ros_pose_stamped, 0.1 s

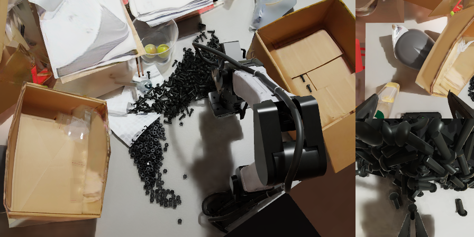R 214 -321 19, 7 -1 -100, -30 -95 -1, 5. L 269 274 304, 43 -2 -90, -1 -100 2, 92. Camera -14 -18 932, 29 -19 -94, -55 -84 0
right_pose: {position: {x: 0.2141, y: -0.3211, z: 0.0186}, orientation: {x: -0.988, y: 0.152, z: -0.033, w: 0.001}}
right_gripper: {position: 0.0050}
left_pose: {position: {x: 0.2690, y: 0.2738, z: 0.3039}, orientation: {x: 0.975, y: -0.003, z: 0.221, w: 0.009}}
left_gripper: {position: 0.0918}

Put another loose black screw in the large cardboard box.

right_pose: {position: {x: 0.2157, y: -0.3420, z: 0.0903}, orientation: {x: -0.987, y: 0.147, z: -0.062, w: -0.007}}
right_gripper: {position: 0.0005}
left_pose: {position: {x: 0.2691, y: 0.2738, z: 0.3041}, orientation: {x: 0.975, y: -0.003, z: 0.222, w: 0.009}}
